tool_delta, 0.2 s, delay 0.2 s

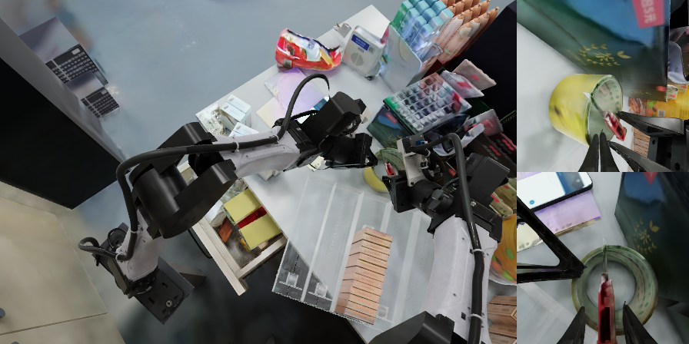R 296 684 218, -18 78 60, 96 0 28, 33. L 251 682 254, 84 53 -7, 50 -83 -24, 0. Camera 1218, 0 95 32, 100 0 0

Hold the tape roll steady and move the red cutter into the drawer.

R499502501500499500495 L499495504
